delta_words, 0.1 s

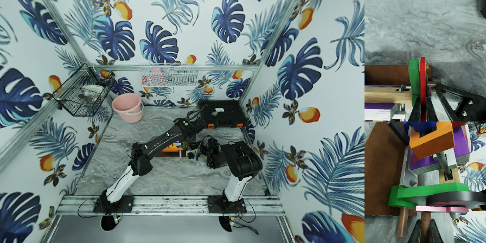R 58 750 402, -77 32 56, 0 -87 49, 12. L 27 677 409, -4 91 41, 100 4 2, 7. Camera 808, 0 78 63, 100 0 0

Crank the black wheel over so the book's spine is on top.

R close 12 L left 1 up 12 near 6 tipnear 1 tipright 1 close 7
